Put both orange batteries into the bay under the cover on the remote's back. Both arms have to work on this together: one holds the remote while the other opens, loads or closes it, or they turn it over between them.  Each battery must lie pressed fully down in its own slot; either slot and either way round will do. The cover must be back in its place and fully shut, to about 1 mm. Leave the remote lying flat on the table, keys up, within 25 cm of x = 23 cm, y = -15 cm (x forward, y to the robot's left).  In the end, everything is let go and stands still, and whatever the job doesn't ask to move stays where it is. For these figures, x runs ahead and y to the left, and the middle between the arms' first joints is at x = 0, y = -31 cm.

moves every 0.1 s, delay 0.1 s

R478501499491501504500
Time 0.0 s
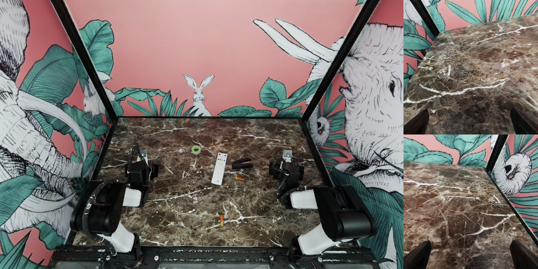C550 R594702379535542583593479471093 L427709381478545586597522513093

R456502497483502508500
R440498498477504511492
R441497495474507513492
R448507486468511512486
R451517478464512510490
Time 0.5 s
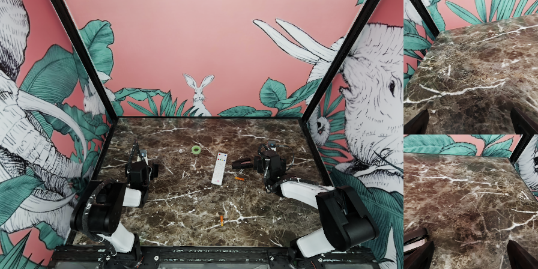C550 R572698383525560576597486479083 L427709381478545586597522513093

R451522474462511509488
R451521472462510509493
R448516472463509510495
R445512473463509511500
R444510472463508511500
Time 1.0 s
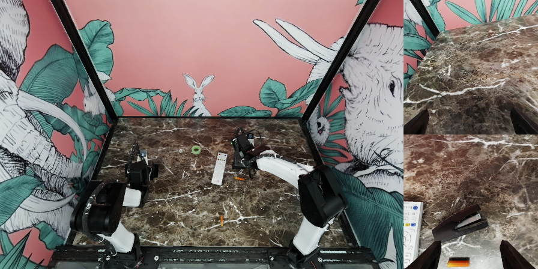C550 R547702383517587546597493477068 L427709381478545586597522513093

R444509471463507510500
R450508470465506509500
R455507469467505508500
R465505469471505506500
R472503471474504504500
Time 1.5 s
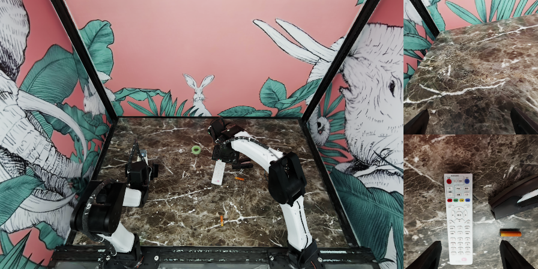C550 R522704383503599513596500474068 L427709381478545586597522513093

R486502474480503501500
R497502477485502499500
R505502478489502497500
R505500484492501498500
R504500488494501498500
